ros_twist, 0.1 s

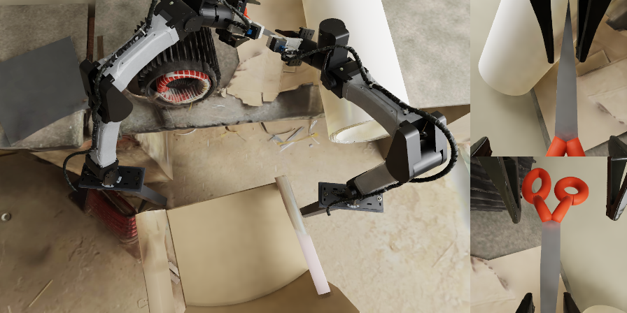R 402 -103 251, 61 73 -31, 64 -22 74, 26. L 427 -22 277, 41 -73 -55, -61 22 -76, 93. Camera -159 -24 947, 27 2 -96, 8 -100 0

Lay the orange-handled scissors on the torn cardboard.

right_twist: {linear: {x: -0.003, y: 0.003, z: -0.004}, angular: {x: 0.00, y: 0.00, z: 0.00}}
right_gripper: {position: 0.000}
left_twist: {linear: {x: 0.000, y: 0.000, z: 0.000}, angular: {x: 0.00, y: 0.00, z: 0.00}}
left_gripper: {position: 0.093}
